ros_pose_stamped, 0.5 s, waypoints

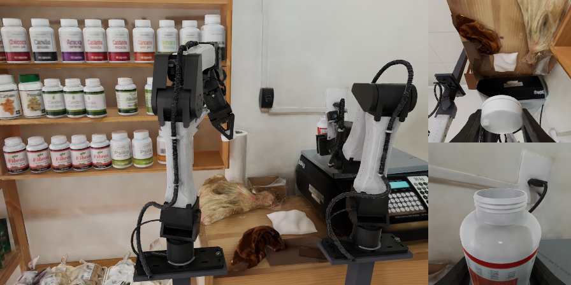R 384 -304 293, 98 -19 4, -19 -97 18, 61. L 257 79 353, 4 -37 -93, 100 1 4, 45. Camera -610 228 604, 95 -12 -30, -12 -99 0
right_pose: {position: {x: 0.3839, y: -0.3040, z: 0.2928}, orientation: {x: 0.691, y: -0.004, z: 0.710, w: 0.132}}
right_gripper: {position: 0.0611}
left_pose: {position: {x: 0.2570, y: 0.0790, z: 0.3530}, orientation: {x: 0.694, y: 0.694, z: -0.119, w: 0.150}}
left_gripper: {position: 0.0447}

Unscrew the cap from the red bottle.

right_pose: {position: {x: 0.4150, y: -0.4769, z: 0.2834}, orientation: {x: 0.700, y: -0.082, z: 0.702, w: 0.099}}
right_gripper: {position: 0.0206}
left_pose: {position: {x: 0.2571, y: 0.0789, z: 0.3528}, orientation: {x: 0.694, y: 0.693, z: -0.119, w: 0.150}}
left_gripper: {position: 0.0000}
